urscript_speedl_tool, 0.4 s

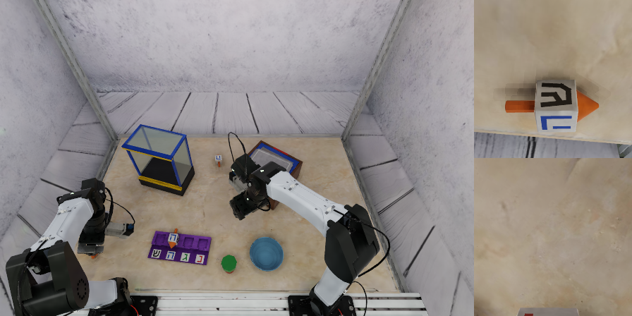R 25 745 409, -22 97 13, 82 11 56, 72. L -473 794 325, -36 93 -7, 19 0 -98, 91. Camera 879, 0 76 65, 100 0 0

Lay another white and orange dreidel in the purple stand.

speedl(in_tool([0.025, -0.231, 0.100, 0.40, -0.12, -1.04]), a=5) # right
rq_move(71) # right
speedl(in_tool([0.000, 0.000, 0.000, 0.00, 0.00, 0.00]), a=5) # left
rq_move(0) # left
